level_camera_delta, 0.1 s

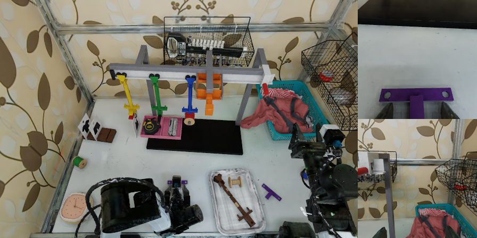R 373 518 376, 6 -18 98, 100 0 -6, 60. L -24 868 330, 1 43 90, 100 0 -1, 50. Camera 881, -2 78 62, 100 2 0

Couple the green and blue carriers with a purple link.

R500500500500500500501 L500500500500500500459
